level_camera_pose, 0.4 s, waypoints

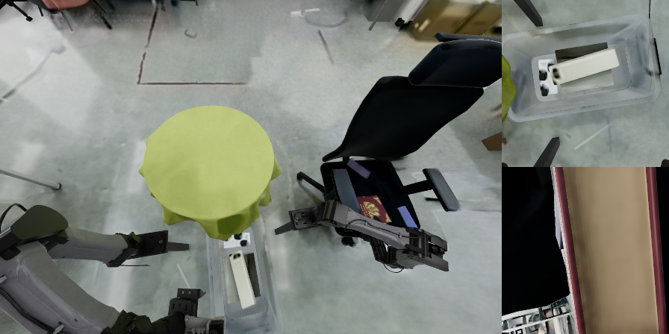R 726 934 128, 23 36 90, -10 93 -34, 92. L -86 613 -162, 44 90 1, 2 0 -100, 92. Camera 1473, 8 90 42, 100 -8 0
R681734282523536590490593466092 L479653209544590501502500400092

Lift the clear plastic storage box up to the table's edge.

R678721274522536590487593466092
